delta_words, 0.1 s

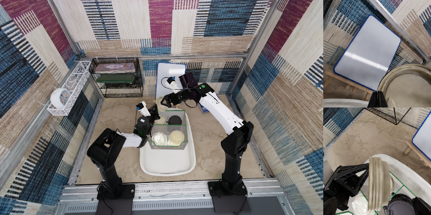R 25 591 552, -66 67 35, 67 30 68, 92. L -52 661 569, 30 -10 95, 73 -62 -29, 3. Camera 891, -2 77 64, 100 2 0

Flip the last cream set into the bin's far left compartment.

R left 12 up 1 near 1 tipaway 1 ccw 2 tipleft 1 open 1 L left 2 up 23 near 4 tipaway 4 tipright 2 close 3
